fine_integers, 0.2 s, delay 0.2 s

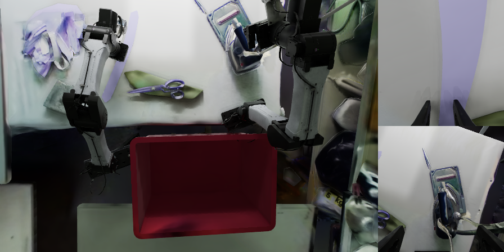R 276 -353 321, 48 1 -88, 1 -100 0, 95. L 412 113 23, -1 0 -100, -64 -77 0, 31. Camera 149 -20 1017, -12 -4 -99, -34 -94 8
27609,-35259,32062,-30363,-180,-7821,9460,41204,11327,2345,-29552,10649,146,3095

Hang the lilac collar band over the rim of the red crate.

27609,-35257,32065,-30362,-181,-7823,9460,40943,11287,1300,-29509,10680,215,3002
